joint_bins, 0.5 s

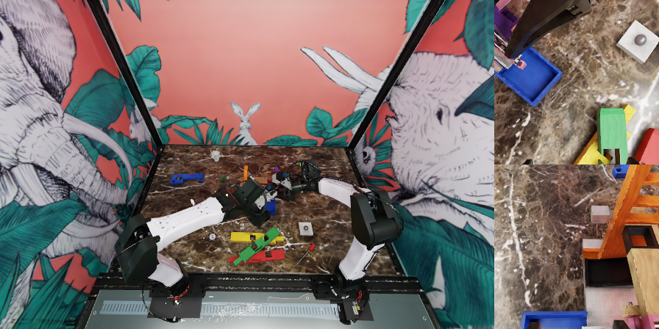R joints 16 103 63 -18 -55 -57, 346 -64 123, 9 87 -49, 100 -6 7, 44. L joints -52 84 64 -34 5 -3, 227 -11 159, 28 -52 -81, -79 -60 11, 58. Camera -129 56 874, 64 -1 -77, 1 -100 1

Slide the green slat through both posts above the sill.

128 128 128 128 127 128 114 100 133 119 128 109 114 156
